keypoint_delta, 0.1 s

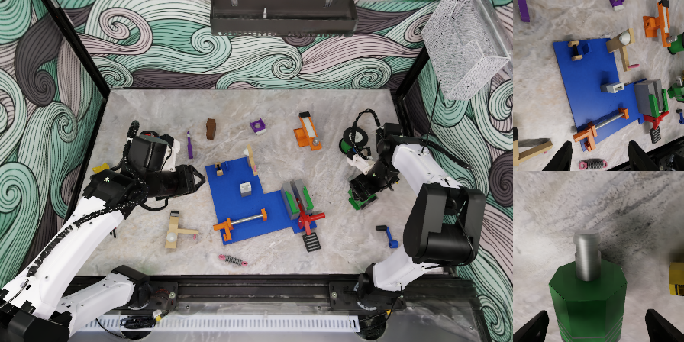R 340 821 381, 0 100 3, 87 -1 50, 84. L -155 689 342, 45 78 43, 87 -50 0, 51. Camera 890, 1 88 48, 100 -1 0

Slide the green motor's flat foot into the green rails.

R498514497498499494506500499 L500500500504498500496502500
